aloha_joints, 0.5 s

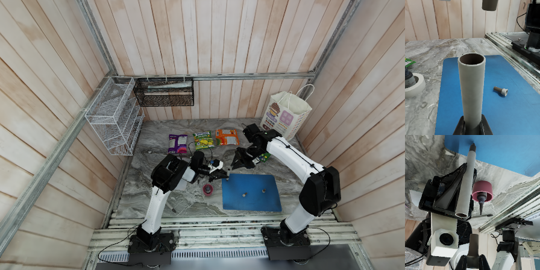R joints 22 96 84 -67 -35 100, 278 -90 191, -9 59 -80, -97 -24 -7, 13. L joints -32 132 60 54 72 17, 292 -69 70, -26 -96 -10, -96 26 2, 13. Camera -117 61 905, 64 -1 -76, -3 -100 -2
[-0.562, 2.301, 1.039, 0.939, 1.255, 0.298, 0.13, 0.383, 1.679, 1.464, -1.171, -0.603, 1.742, 0.14]

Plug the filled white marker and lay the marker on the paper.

[-0.562, 2.301, 1.039, 0.939, 1.255, 0.298, 0.00, 0.357, 1.718, 1.453, -1.094, -0.695, 1.809, 0.00]
